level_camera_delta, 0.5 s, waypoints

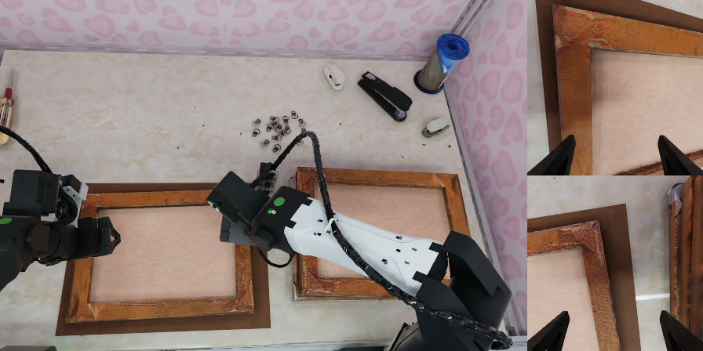R 54 782 265, -3 95 32, 99 6 -8, 89. L -246 799 232, 27 93 25, 95 -30 11, 81. Camera 863, 8 90 43, 100 -9 0

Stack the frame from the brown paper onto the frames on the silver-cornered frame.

R471509504515514518501 L477496504514501511510
